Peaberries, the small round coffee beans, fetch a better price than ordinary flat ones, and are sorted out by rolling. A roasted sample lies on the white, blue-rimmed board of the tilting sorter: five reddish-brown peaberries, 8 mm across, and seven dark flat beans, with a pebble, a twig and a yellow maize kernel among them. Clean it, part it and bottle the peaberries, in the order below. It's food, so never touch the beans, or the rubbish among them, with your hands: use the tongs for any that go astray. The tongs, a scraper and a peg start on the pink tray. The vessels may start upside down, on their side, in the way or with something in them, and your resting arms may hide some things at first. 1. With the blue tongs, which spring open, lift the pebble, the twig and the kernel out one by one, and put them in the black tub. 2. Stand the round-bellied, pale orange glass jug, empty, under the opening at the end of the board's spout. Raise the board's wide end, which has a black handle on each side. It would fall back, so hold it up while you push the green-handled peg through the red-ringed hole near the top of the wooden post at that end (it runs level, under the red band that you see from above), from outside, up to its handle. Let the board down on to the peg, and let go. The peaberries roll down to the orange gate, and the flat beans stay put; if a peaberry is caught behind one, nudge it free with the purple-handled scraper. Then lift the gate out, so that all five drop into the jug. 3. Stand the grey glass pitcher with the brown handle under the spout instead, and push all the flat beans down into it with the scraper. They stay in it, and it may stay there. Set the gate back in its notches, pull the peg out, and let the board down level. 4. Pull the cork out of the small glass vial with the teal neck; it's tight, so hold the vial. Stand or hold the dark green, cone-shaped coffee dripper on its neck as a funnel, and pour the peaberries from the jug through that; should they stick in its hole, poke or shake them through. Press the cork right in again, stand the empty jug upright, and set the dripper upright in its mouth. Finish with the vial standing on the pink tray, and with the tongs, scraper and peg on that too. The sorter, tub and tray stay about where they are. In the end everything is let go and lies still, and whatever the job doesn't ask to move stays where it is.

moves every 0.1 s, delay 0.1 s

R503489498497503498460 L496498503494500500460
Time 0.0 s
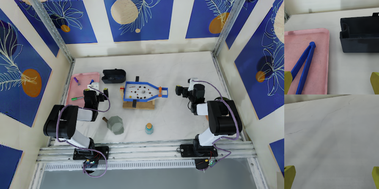C559 R555715393484543589598517510093 L410713390489536593599511508093

R505478496494505496460 L493496506488501499460
R511457481486513490461 L486490513476502498478
R517437469481519484480 L481482519468503497500
R524439447473525479491 L479490517458505497500
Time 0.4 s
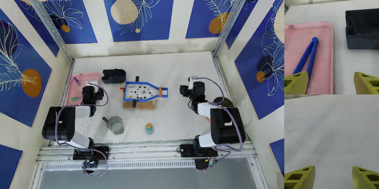C559 R555707391490550586599513505039 L406711393487548587599511508053

R534459427464530476500 L481508506448507496500
R544485408456533474500 L483534495440508494500
R552493396453535472500 L484548485435508493500
R561490393458533472500 L486548478436508493500
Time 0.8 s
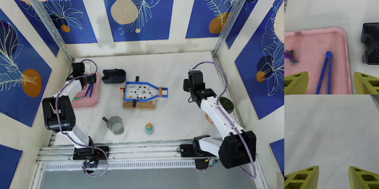C559 R558688378516567572599495484035 L396705408490576564599511503052

R568486395464531472500 L487540476440507492500
R563494413472524477500 L492530471450506493500
R553498431480517482500 L496524466458505493500
R537495456489511487500 L503514461469503494500
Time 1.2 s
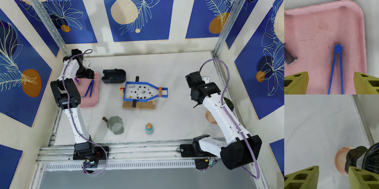C559 R571687355544580540589468467035 L389716414495597523600507494052

R524494472494506490500 L506507464478502496500
R515497481495504492500 L506503469485502497500
R513498485496503494500 L504501478490501497500
R512497486497503494500 L503500484492501498500
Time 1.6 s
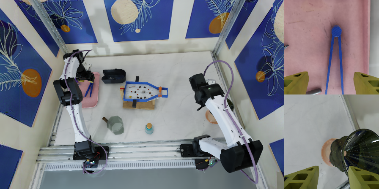C559 R576686349550580535585462464035 L389718408497600507600503492052

R512497487497503494500 L503500486493501498500
R510498488498502495500 L502500489495501498500
R507498492499502497500 L502501492496500498500
R504499496 L501502495497500499500
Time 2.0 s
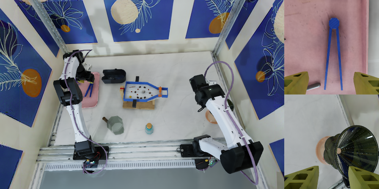C559 R578686347553578532583458464035 L390718405498600503600502491052

L501502497
L501502500
hold
hold
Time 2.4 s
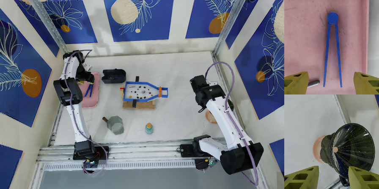C559 R579685346555578532582457463035 L390718404499600500600501491052

hold
hold
hold
R500504500500496500500 L500508500
R500509498500492500500 L500517498
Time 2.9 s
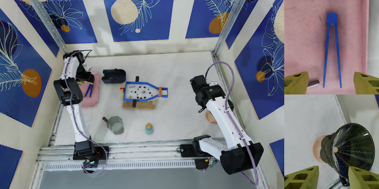C559 R579685346555578531582457463035 L390718404499600500600501491052

R503513500500492500500 L500526497
R504512507501493501500 L500528499
R504512514502495502500 L499521505505500501500
R503514516502495502500 L498516509507500501500
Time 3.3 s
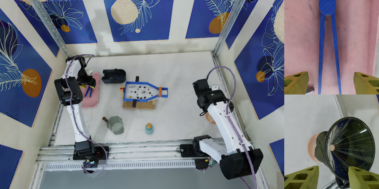C559 R583689343556577531582454465035 L390727401500600494600499491052

R501515517502494503500 L498512510507500501500
R501515517502494503500 L499511510506500501500
R501513518503494504500 L499506508506500501500
R500512517503494504500 L499504506505500501500
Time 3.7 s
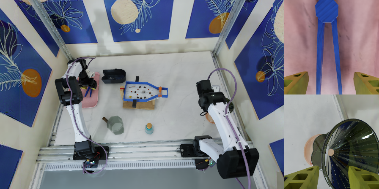C559 R586694345557577530581453466035 L390732402500600497600500491052

R497507516503494504500 L499502504504500501500
R494504514503494503500 L499499505504500501500
R492502513503494503500 L499499505504500501500
R493502511502495503500 L499499505504500501500
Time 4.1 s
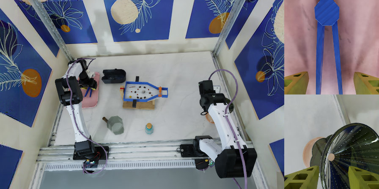C559 R588696346556577531582454466035 L390733402500600497600500491052

R493503510502495503500 L500499503
R492502509502495503500 L499499503
R493502508502496503500 L499499503
R495501505501497502500 L500499503
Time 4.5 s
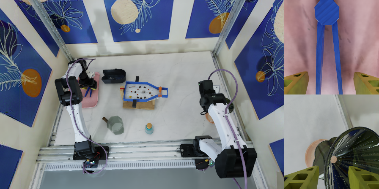C559 R587696348555577533583455467035 L390733402500600498600500491052

R497501503 L500499503
R499501501 L499499503
L499499503
L500499502
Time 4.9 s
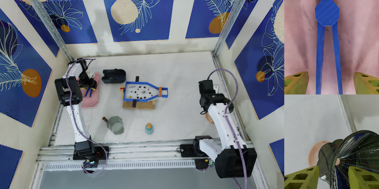C559 R586696349553577535584457468035 L390733402500600499600500491052

hold
hold
hold
R500500500500500500466 L500499500500500500471
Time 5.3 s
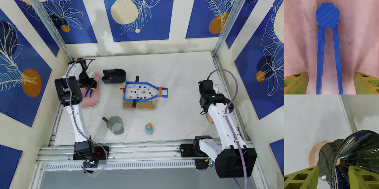C559 R586696349553578535584457468035 L390733402500600500600500491052

R500500500500500500466 L500499500500500500471
R500500500500500500488 L499499499499500500485
L499499497
L500499497
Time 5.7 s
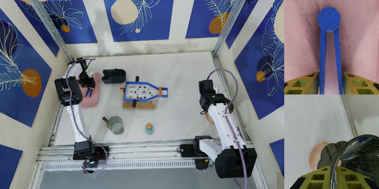C559 R586696349553577535585457469005 L390733403500600502600500491025

L499499498
L499499498
L500499498
L500499498
L499499498
R500490498 L500489498
R500479498 L500480498
R499454502 L503459496499501500500
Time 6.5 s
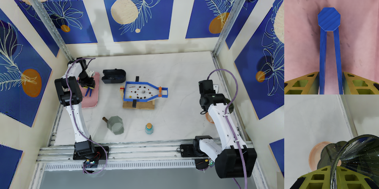C559 R586696349553578535585456469005 L390731404500600502600500491025

R498430510502499500496 L507442493500502499500
R490438535504494500496 L526432487502509495500
R483462553502488499496 L544427480505516492500
R478506562498484499496 L563428474508523488500
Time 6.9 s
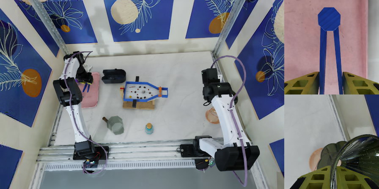C559 R584679355551577538586458470005 L391717404500600503599500488025

R477530568499483499496 L577430475511528485500
R478544567505484499496 L584441473511531482500
R480553565507484499496 L584451472510532481500
R484556555508487500496 L584460472509533481500
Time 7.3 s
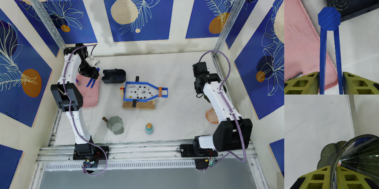C559 R578693371546580538589456486005 L412695399513598514592493462025

R487552549510490500496 L585461472510533481500
R490533539512493500496 L586461472512534480500
R493518532512495500496 L587459471513534479500
R495505527512496500496 L588461472514534479500
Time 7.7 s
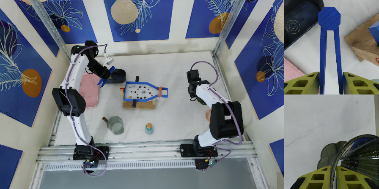C559 R575714379543581540590456493005 L437684392533593515573485433025

R496503523510497500496 L589462473515535478500
R496505518507497499496 L590465474516535477500
R497507515505497499496 L591465477518535476500
R497503513505497499496 L592467479520536475500
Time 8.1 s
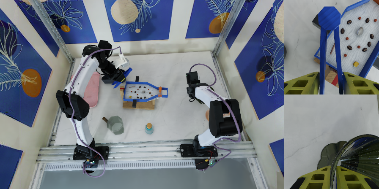C559 R575717382542579545590457492005 L463677382551585508543482412025

R497503510503498499496 L593469478520536474500
R497503508 L585487482519533475500
R497503507 L578505487517530476500
R497503507 L553521496512521482500
